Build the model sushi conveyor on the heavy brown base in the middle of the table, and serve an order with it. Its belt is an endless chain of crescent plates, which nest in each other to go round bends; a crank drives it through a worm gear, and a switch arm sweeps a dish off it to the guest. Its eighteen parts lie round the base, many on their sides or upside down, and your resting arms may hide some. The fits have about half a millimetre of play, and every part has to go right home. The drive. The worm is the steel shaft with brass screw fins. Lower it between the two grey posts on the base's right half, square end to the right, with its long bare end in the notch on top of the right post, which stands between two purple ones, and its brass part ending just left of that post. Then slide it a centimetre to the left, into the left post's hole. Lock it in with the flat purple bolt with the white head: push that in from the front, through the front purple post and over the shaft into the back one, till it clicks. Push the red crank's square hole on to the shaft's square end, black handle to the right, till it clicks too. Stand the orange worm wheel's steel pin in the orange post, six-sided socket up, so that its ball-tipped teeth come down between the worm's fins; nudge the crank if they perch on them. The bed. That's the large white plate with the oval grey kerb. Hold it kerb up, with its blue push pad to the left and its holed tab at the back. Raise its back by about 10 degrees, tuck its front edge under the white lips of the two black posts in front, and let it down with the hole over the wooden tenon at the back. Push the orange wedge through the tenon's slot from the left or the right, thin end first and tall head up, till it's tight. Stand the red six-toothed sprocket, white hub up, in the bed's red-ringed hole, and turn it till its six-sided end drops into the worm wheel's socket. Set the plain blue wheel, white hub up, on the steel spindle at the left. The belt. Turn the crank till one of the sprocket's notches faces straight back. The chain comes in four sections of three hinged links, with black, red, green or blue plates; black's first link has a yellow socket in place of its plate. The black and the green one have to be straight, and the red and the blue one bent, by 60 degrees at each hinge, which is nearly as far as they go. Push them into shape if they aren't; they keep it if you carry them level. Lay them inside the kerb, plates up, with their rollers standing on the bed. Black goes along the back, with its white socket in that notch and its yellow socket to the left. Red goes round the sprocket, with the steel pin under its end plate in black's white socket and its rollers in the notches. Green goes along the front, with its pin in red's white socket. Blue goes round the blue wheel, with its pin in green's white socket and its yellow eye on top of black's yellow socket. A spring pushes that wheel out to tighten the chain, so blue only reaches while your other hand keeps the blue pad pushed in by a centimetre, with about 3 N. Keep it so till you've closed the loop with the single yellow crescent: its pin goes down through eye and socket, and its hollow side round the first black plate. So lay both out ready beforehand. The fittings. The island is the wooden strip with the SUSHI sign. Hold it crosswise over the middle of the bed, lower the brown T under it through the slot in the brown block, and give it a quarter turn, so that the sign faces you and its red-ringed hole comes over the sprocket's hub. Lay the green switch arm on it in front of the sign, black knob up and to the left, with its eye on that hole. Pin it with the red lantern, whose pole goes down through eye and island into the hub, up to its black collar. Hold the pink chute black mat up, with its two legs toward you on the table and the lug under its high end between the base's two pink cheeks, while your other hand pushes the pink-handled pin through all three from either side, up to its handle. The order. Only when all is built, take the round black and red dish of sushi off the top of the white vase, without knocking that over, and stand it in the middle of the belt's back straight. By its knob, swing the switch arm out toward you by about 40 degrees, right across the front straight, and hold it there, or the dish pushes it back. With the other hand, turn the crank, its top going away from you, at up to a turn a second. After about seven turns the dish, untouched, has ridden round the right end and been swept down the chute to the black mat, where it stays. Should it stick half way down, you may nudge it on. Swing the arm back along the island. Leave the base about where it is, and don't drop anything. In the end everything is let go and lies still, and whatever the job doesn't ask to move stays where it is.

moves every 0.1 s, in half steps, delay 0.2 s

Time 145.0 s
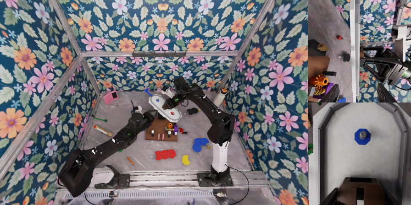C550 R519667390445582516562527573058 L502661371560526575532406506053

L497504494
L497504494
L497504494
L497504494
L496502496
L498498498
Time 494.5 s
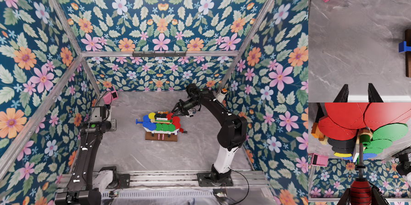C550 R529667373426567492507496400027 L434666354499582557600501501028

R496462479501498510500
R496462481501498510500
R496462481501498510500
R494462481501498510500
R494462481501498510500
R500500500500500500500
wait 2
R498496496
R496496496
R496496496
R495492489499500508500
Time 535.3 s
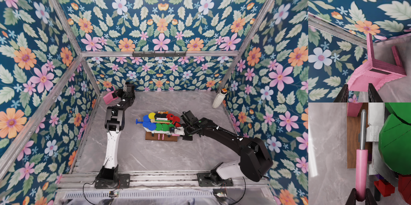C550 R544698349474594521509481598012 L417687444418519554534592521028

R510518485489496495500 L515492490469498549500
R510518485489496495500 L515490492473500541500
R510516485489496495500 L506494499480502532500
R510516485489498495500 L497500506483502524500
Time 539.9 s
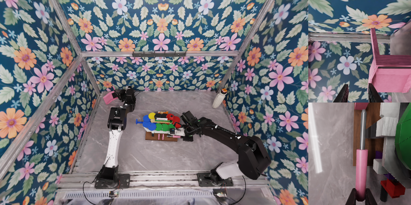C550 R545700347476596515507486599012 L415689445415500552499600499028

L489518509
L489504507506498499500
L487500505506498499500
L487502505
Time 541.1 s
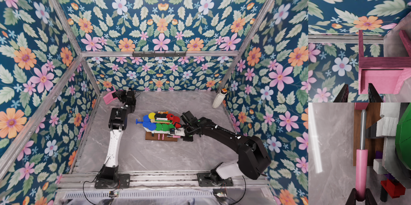C550 R545700347476596515507486599012 L415693446415500552499600499028

L496504502
hold
hold
hold
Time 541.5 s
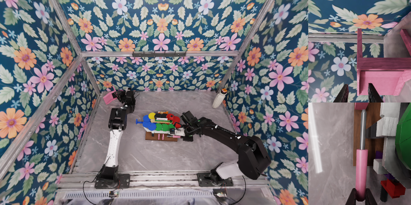C550 R545700347476596515507486599012 L413694446414500552499600499028

hold
hold
hold
hold
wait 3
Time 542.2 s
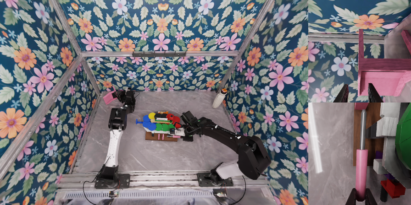C550 R545700347476596515507486599012 L413693446414500552500600500028

L491502505
L481502510
L474502515
L468504515
L470506513
L475506511494498501500
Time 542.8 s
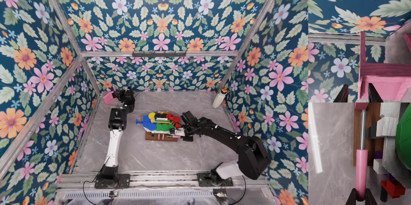C550 R545700347476596515507486599012 L411693448414499552500600503028

L485508506494500501500
L494508503494500501500
L498508500492500501500
L498508500494500501500
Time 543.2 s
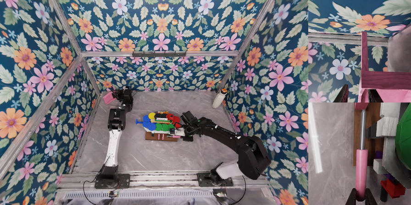C550 R545700347476596515507486599012 L408692450414499551500600503028

L498508500494500501500
L498506500
L498506500
L498506500
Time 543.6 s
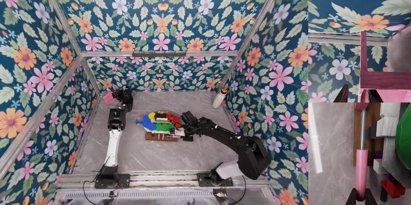C550 R545700347476596515507486599012 L408693450414499551500600502028

L498506500
L498506500
L498504500
L498504500
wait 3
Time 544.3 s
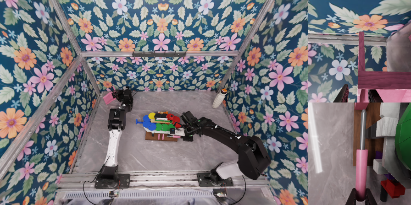C550 R545700347476596515507486599012 L408693450414499551500600501028

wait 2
L498500500500500500472
L498500500500500500472
L498500500500500500490
hold
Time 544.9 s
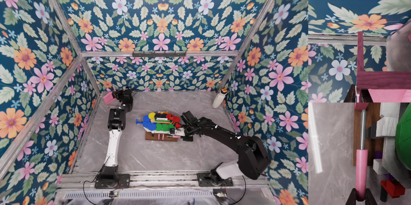C550 R545700347476596515507486599012 L408693450414499551499600500004

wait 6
L500486498
L500474498
L500458498
L500442498
L500434498
L500426496
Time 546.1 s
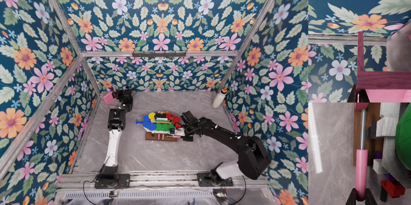C550 R545700347476596515507486599012 L408693450414500552499600499004

L503414488
L506402483
L511380469506502501497
L518362460508504501497
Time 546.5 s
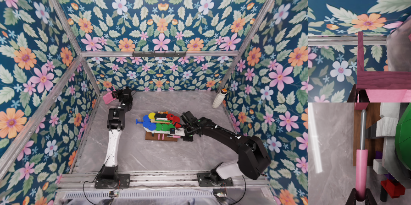C550 R545700347476596515507486599012 L408692449414503552499600494004

L533350441506510505497
L548344433503514508497
L559354420499520512497
L575362418498526514497
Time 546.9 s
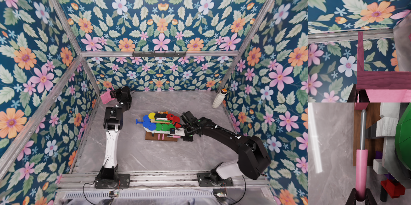C550 R545700347476596515507486599012 L408681440415505553497599487004

L586374413494530515497
L586380411492532517497
R508500499 L585388407490534519497
R516500498 L583394402488534519497
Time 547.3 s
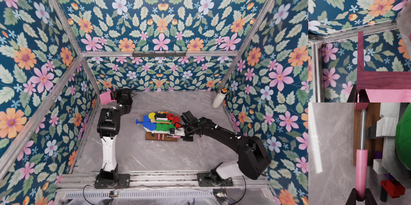C550 R545700347476596515507486599012 L419670426423506564488596476004

R522500498 L585406399484536520497
R523500494 L587418399480536520497
R515500490 L588432395473538523497
R510500485 L586446393469538525497
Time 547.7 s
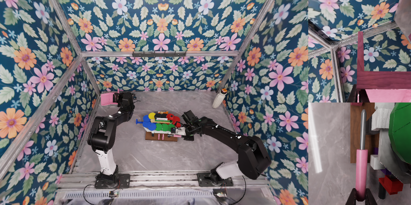C550 R548700349477596516509486599012 L431659411435508576475592469004

R506500485 L585458388467538527497
R506502485 L585466387465538528497
R506504485 L581478388463538528497
R506504485 L575486387461538528497
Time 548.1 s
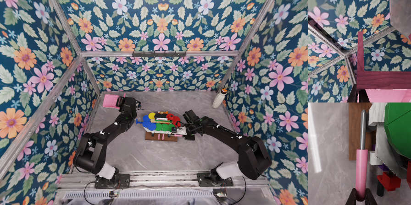C550 R548699349476596516508486599012 L445652394452514586458583463004

R506504485 L568496391461536528497
R506504485 L562504394461534530497
R506504485 L559506398461532530497
R503502488 L555498401463532528497
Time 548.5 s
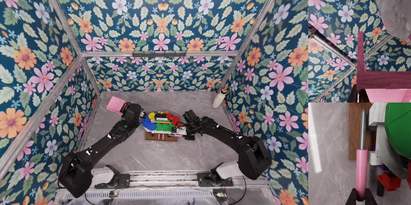C550 R549700348476596516508486599012 L459650378469526591440569460004

R503500494 L551496403463534528497
L545502400461538530497
L548516395454546533497
L550526389448552537497
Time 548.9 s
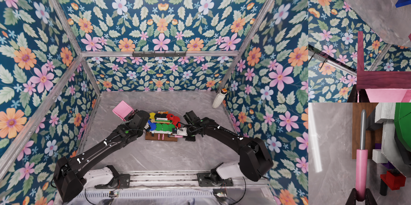C550 R549700347476596516508486599012 L471653365483542589422550462004

L555532383444556538497
L557538379439558542497
L558550378439560546497
L554554377439560546497
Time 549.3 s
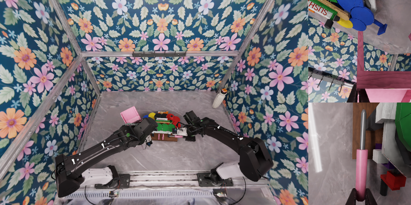C550 R549700347476596515508486599012 L483657349499563578406527477004

L541566386450550539497
L534572395458542532497
L523584414474528521497
L518596430484516514497
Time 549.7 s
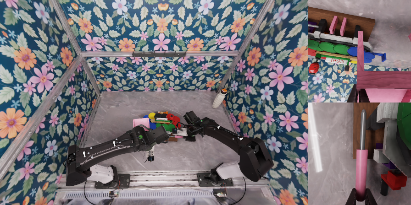C550 R549700347476596515508486599012 L494668332504583556400506500004

L526596448493506507497
L544584463
L568558483503498494497
L579540495505498492497
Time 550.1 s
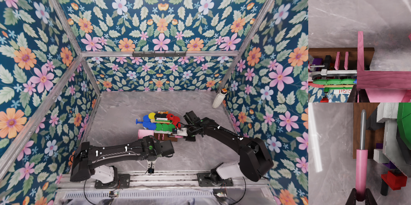C550 R549700347476596515508486599012 L498684323501587549400497507004

L578520504505498492497
L580500507505500490497
L571486510507500491497
L561486509505502494497
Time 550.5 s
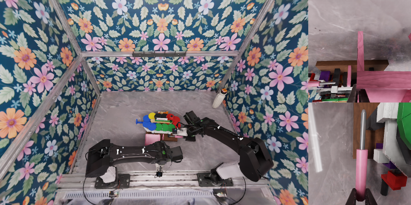C550 R549700347476596515508486599012 L510693323501588548400497506004

L544486505504502496497
L530486503
L516484500
L508484497
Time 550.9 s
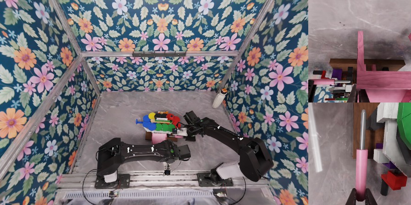C550 R549700347476596515508486599012 L519693325503587549400500505004

L502484496
L500486496
L500486496
L500486496
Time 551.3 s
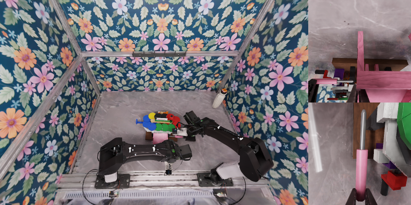C550 R549700347476596515508486599012 L519693325503587549400501505004

L500486496
L500486496
L500486496
L498488498
L494492501
L494494503
L494494501
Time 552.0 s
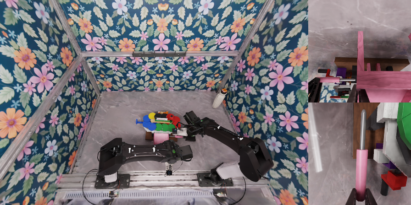C550 R549700347476596515508486599012 L520692324504587549400501507004

L496494502
L498494502
L498496502
L500496502
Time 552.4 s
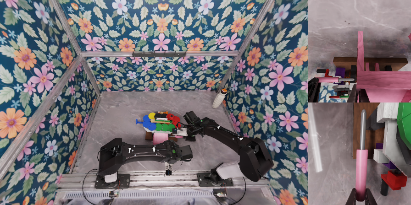C550 R549700347476596515508486599012 L520692324503587550400500507004

L500496502
L500494502
L500496502
L500496502
L498496502
L498496502
L498496502
L503492512501500492497
L506488521500502484497
L509486525498502478497
L507484527497502475497
L508488519496504481497
L509494509497504488497
L506500501497504492497
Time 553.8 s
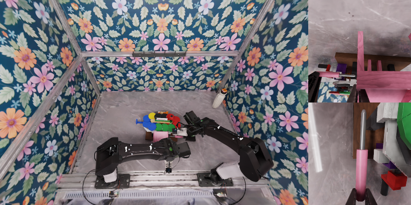C550 R549700347476596515508486599012 L520690328510586550400508506004

L502500500496504496497
hold
hold
hold
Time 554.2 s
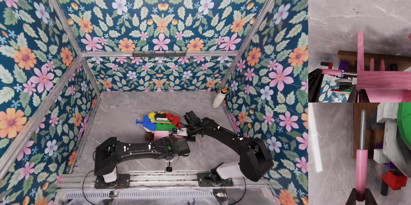C550 R549700347476596515508486599012 L521690328512586550401509507004

L498508502
L498514504
L491516505
L491514507498500498497
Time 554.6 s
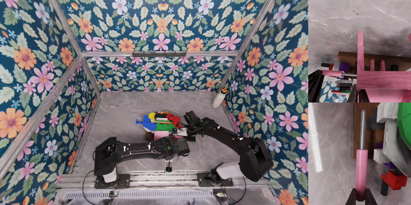C550 R549700347476596515508486599012 L521691328512587549401509508004

L487508507498498500497
L483508506500496502497
L479508506501496506497
L473510505501496508497
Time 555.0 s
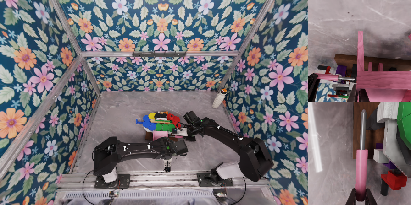C550 R549700347476596515508486599012 L520693328512587548401509507004

L479510504501496510497
L484514502501498512497
L492516503500498514497
L500518504502498516497
L506520505502500518497
L510518505504500517497
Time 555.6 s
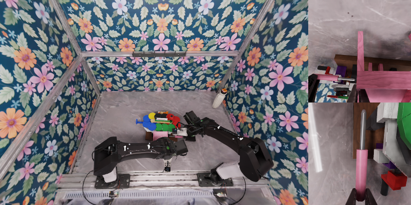C550 R549700347476596515508486599012 L520694328510587548401508508004

L505516507505500511497
L505514507503500506497
L504512502
L504512502
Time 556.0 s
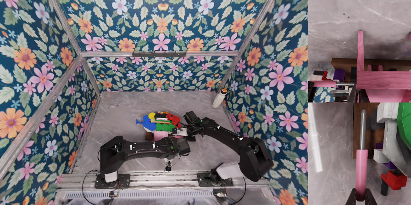C550 R549700347476596515508486599012 L520696329505587548400502507004

L504512502
L504512502
L504512502
L504512502
L504510502
L504510502
L504510502
L504510502
L504510502
L504510502
L504510502
L502510500502498504497
L502510498500498504497
L502504498
hold
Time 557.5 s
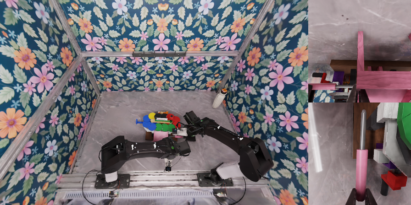C550 R549700347476596515508486599012 L520698329504587548400500507004

hold
hold
hold
hold
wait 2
